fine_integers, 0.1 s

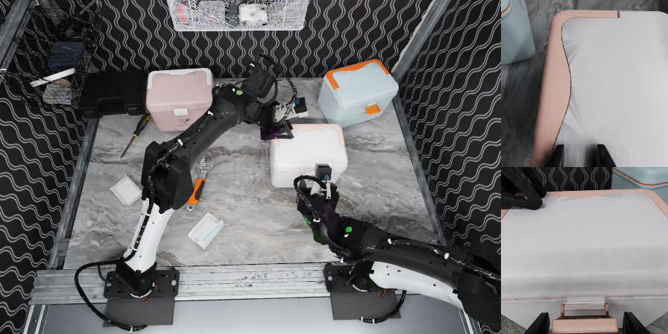R 252 -175 132, 94 -2 -35, -3 -100 -2, 57. L 391 -115 169, 0 -72 -70, -100 1 -1, 29. Camera -99 17 897, 46 -2 -89, -3 -100 1
25169,-17538,13184,-25828,556,-17868,5723,39051,-11493,16903,17407,-17588,7441,2889

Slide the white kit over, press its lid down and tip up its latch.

24990,-17114,15240,-26819,-13,-16480,5708,38875,-11121,15553,17643,-17629,6929,2794
